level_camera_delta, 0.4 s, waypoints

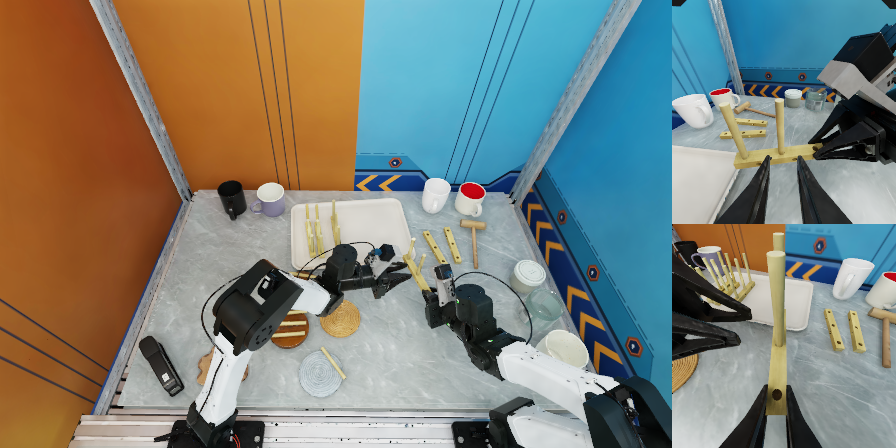R 238 781 436, -29 50 81, 94 -1 34, 18. L 176 746 478, 97 11 22, 22 2 -98, 28. Camera 874, 0 76 65, 100 0 0

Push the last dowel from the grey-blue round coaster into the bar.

R500502499499500500482 L436510436517532550499
